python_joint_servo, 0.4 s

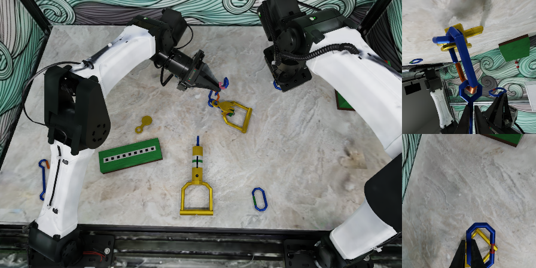R joints 23 103 95 -62 21 86, 401 -205 186, 42 -21 -88, -85 -42 -31, 6. L joints -24 142 126 -65 64 -84, 395 -39 135, -31 -85 -43, 86 -44 26, 6. Camera -2 -18 698, 42 3 -91, 2 -100 -2
right.servo_j([0.394, 1.804, 1.661, -1.089, 0.367, 1.502])
right.gripper.move(0.006)
left.servo_j([-0.421, 2.481, 2.207, -1.136, 1.110, -1.465])
left.gripper.move(0.006)

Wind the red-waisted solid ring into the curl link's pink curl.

right.servo_j([0.527, 1.649, 1.589, -0.922, 0.456, 1.294])
right.gripper.move(0.000)
left.servo_j([-0.420, 2.468, 2.192, -1.123, 1.122, -1.524])
left.gripper.move(0.000)
